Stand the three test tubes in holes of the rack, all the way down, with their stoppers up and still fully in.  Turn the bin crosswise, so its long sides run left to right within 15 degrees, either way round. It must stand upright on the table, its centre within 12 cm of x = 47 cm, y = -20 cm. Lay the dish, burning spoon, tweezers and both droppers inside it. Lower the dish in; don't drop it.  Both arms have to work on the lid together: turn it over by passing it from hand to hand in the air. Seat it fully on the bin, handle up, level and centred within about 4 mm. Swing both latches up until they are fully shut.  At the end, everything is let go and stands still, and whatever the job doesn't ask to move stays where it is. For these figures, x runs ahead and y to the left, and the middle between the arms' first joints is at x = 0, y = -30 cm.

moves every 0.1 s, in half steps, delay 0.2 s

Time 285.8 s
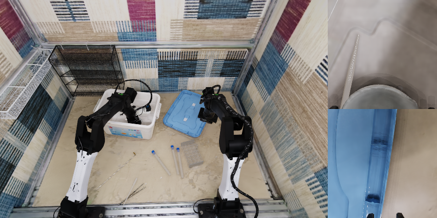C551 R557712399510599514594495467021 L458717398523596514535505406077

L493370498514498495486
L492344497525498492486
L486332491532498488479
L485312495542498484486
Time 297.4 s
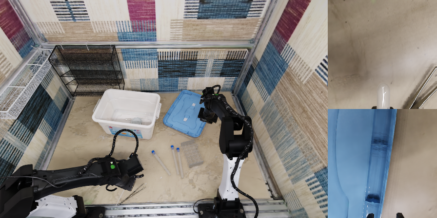C551 R557712399510599514594495467021 L460711311505598520593503465009

L501496502
hold
hold
L499484498
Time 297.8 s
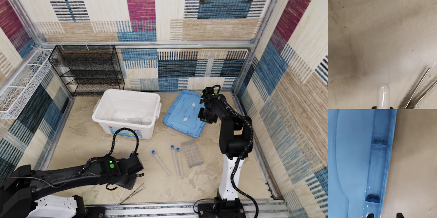C551 R557712399510599514594495467021 L461709311506598520593502464009

L500468497
L498434504500506500492
L494410508498510501492
L483406539497530503492
L473414563495550507492
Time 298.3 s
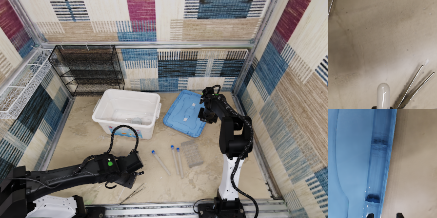C551 R557712399510599514594495467021 L461702312508597521593501463009

L467426584494570508492
L474434589492586509492
L481440591491596508492
L487440591492600507492
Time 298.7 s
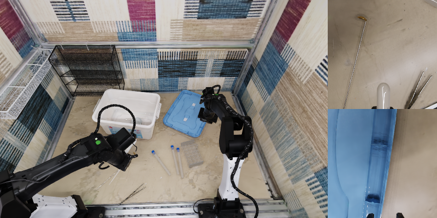C551 R557712399510599514594495467021 L457685326512597523586502449009

L491446593497598505492
L492454594501596504492
L492470600507590505492
L491482609514584504492
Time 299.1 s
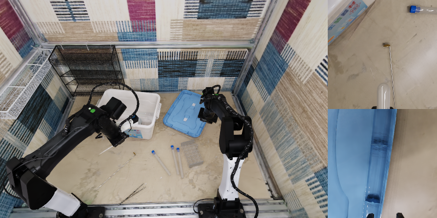C551 R557712399510599514594495467021 L452673346515597519560507420009

L493496617521578503492
L496502626527574500492
L499506633533572498492
L502504642537568497492
